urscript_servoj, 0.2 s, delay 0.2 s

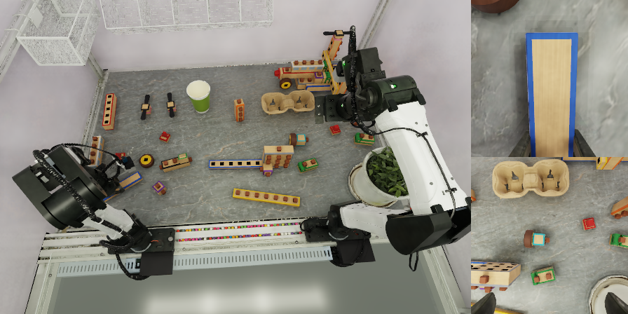R joints 9 67 79 -72 5 9, 265 -276 268, 50 0 -86, -1 -100 0, 92. L joints 41 87 41 -46 16 99, 186 405 21, 14 -23 -96, -85 -53 1, 31. Camera -163 7 844, 47 -1 -88, -6 -100 -2
servoj([0.1655, 1.1630, 1.3713, -1.2512, 0.0937, 0.1498]) # right
rq_move(0) # right
servoj([0.7230, 1.5145, 0.7069, -0.8088, 0.2827, 1.7330]) # left
rq_move(168) # left

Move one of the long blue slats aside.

servoj([0.7178, 1.5230, 0.6852, -0.7871, 0.2809, 1.7268]) # left
rq_move(255) # left
